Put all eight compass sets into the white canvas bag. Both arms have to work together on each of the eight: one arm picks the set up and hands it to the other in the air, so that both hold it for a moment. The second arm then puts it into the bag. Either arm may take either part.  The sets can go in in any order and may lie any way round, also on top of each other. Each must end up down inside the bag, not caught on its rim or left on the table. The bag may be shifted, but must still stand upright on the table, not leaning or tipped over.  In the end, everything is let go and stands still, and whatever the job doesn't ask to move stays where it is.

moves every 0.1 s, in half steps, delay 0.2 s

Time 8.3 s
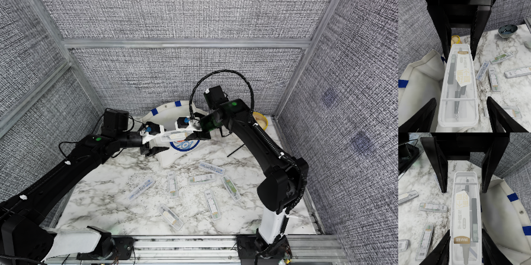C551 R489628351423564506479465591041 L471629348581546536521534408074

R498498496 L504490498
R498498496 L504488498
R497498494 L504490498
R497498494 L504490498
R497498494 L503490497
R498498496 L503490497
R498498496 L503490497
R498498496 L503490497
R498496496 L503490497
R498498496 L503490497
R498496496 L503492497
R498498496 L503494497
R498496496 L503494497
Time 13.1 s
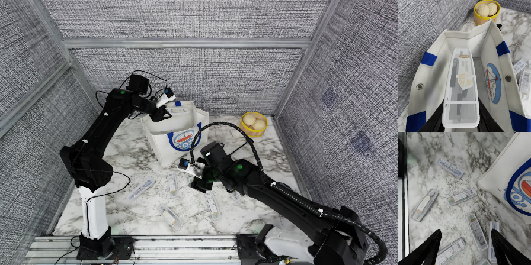C551 R495656316440575527526487596074 L469637391553574541551511415039

R444564419492572517500 L504652501475490532490
R445578425493562513500 L504646493478490529490
R449586432495552511500 L503646491479490524490
R468580458497542511500 L498632484478492520490
R481572476500534511500 L497610483482494516490
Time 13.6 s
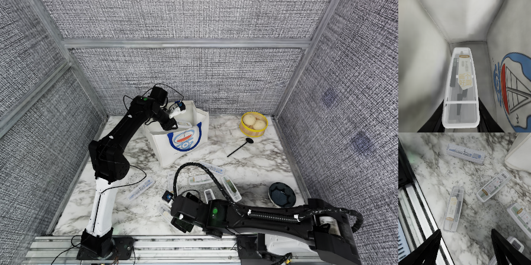C551 R483674290451581533550495587074 L472661392537587532551510415039

R491552497504526510500 L496574493487494510490
R497538509506520508500 L496552493489494509490
R492506511507514513500 L496532499493496504490
R486482514506510517500 L496526499493498502490
R486476514507508515500 L494526497492498503490
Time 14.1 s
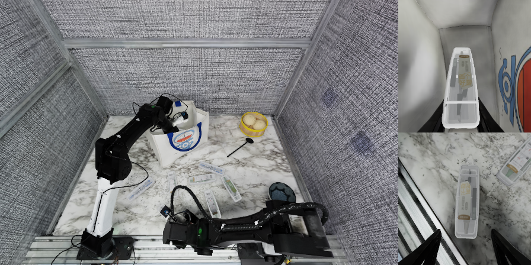C551 R482690282458584534559497581074 L472673391531591527552508415039

R490478513507508513500 L494528494492498503490
R493480513507508513500 L494528494490498504490
R495480514506508511500 L496528493490498504490
R495480514507508510500 L494528492490498504490
R495482514507508510500 L493528493489498503490
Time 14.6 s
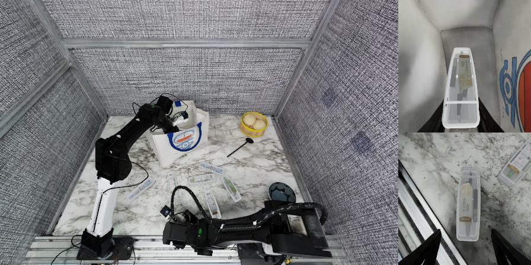C551 R481690282456583534560499580074 L472672391532590529552509415039

R496482513507508510500 L494530492489498503490
R495482514507508510500 L494530492490498504490
R495482514507506510500 L494530492490498504490
R495482514507506510500 L494530492489498503490
R496482513507506510500 L494530492489498503490
R496482513507506510500 L494530492489498503490
R496482513507506510500 L494530492489498503490
R491484521513512518500 L494530492489498503514
R484486529518516525500 L494528492490498504514
R484498529517516522500 L497520492492498503513
R484506526513512518500 L497510494
R486520523509510511500 L496506496
R493528521509508505500 L496506496
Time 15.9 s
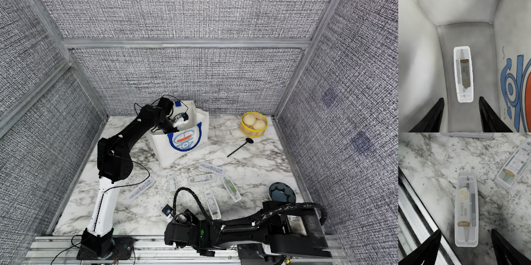C551 R479690284451579538563501578074 L472675391531592526552507415051

R499532518507508501500 L497508494
R506532517506506500500 L497508494
R512528514506506497477 L497508494
R516524512506506497477 L497508494
R517524508503504494460 L497508494
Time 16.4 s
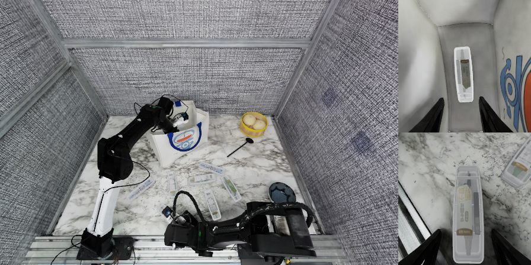C551 R478697284451578539563500578069 L472675391531592526552507415052

R520524505501504493460 L496508496
R528526505501504487461 L499490501503500494500
R536526506502504483461 L502474507508502489500
R533490504504498484461 L505446513517504483500
R528454502504492484490 L500416517522502480500
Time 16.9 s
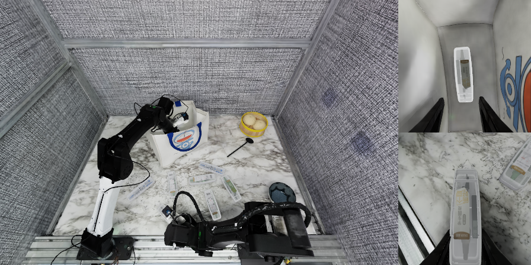C551 R478697285450577540564500577040 L473675391532591526552506415052

R519412507505478489490 L496376521531498474500
R500378514507466498490 L496354524535496470500
R487352543514454508490 L496346518533492465500
R490348562519446512490 L499350516529486461500
R506366586526440508490 L497352503520480453500
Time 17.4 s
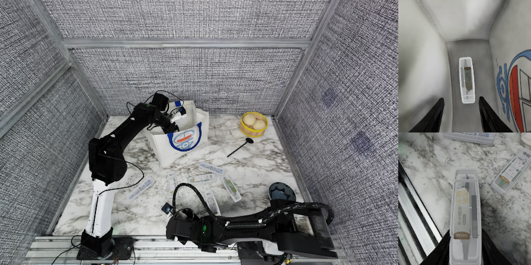C551 R480684286449578536556498583040 L473664394542584535553509416052

R516382596530434506490 L496350493514478447500
R522404599530430504490 L491352461513484446500
R521416597530428501490 L487352435512490447500
R519412590528426502490 L479380397519510460500
R517412589527424504490 L475402379528526471500
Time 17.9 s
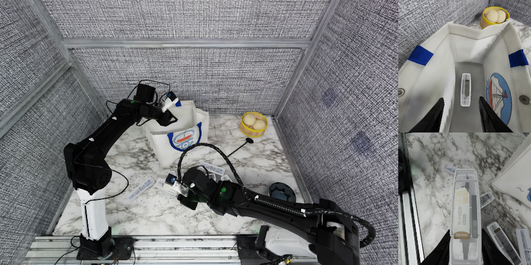C551 R484662309436572529532490594040 L471642391557567547563500423052

R520414589524428504490 L466438365535540487534
R525416587521432504490 L463460365542550496534
R519412584520438505490 L462478364548556502519
R515410583519446507490 L462490361550560506500
R503418566514456505490 L464488385553550509500
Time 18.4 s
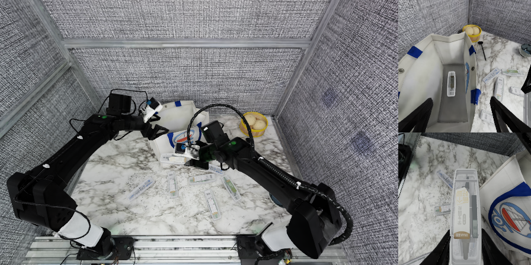C551 R490644336428567517500476597040 L464631367572554543551501414085

R494432550510466504490 L468482409554536510500
R485456513503472503490 L516500449538526509500
R477472489499478501490 L559518482523518508500
R485488478496486502490 L579510504517514505500
R488494480496490502490 L575502508514508503500
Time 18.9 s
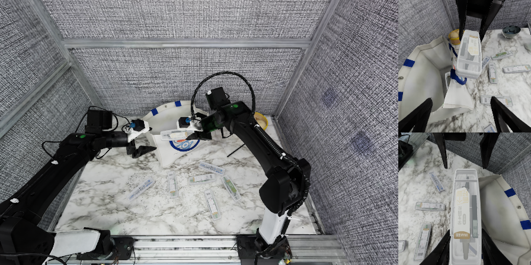C551 R490629353423563510482464592040 L459629349579547538529525408086

R495498487496494502490 L548492510513500501488
R500498494 L533482509511498500488
R499496499 L516482504510498498493
R497494500 L504484498510498498500
R496494499 L499484499510498498500
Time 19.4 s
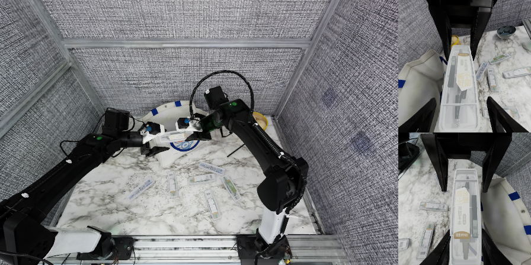C551 R489629351424564506478466591040 L472630348582546534521532407074

R494494497 L497488497508498500500
R494494497 L498488496506498500500
R494494497 L498490496506498500500
R494494497 L498490496506498500500
R496494499 L498490496506498500500
R496494499 L498490496506498500500
R499496499 L498490496506498500500
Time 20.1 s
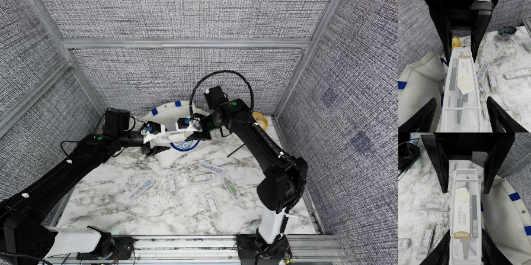C551 R489628351423564506478466591040 L472629349582545535521533408074

L498490496
L498494496
hold
L500504497
L500506497
